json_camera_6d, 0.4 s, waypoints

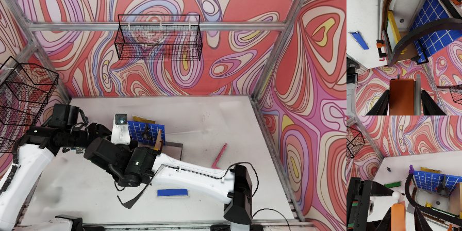R -187 73 660, -33 -37 87, 93 2 36, 26. L -221 94 713, 66 17 73, -19 -90 38, 43. Camera 872, 0 -64 -77
{"right": {"position": [-0.187, 0.073, 0.660], "rotation": [0.146, -0.928, -0.343, 0.934, 0.015, 0.356], "gripper": 0.026}, "left": {"position": [-0.221, 0.094, 0.713], "rotation": [-0.730, 0.390, 0.562, -0.189, -0.905, 0.382], "gripper": 0.043}}

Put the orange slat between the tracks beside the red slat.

{"right": {"position": [-0.192, 0.081, 0.665], "rotation": [0.110, -0.937, -0.333, 0.932, -0.020, 0.363], "gripper": 0.025}, "left": {"position": [-0.221, 0.094, 0.713], "rotation": [-0.729, 0.390, 0.562, -0.189, -0.905, 0.382], "gripper": 0.000}}
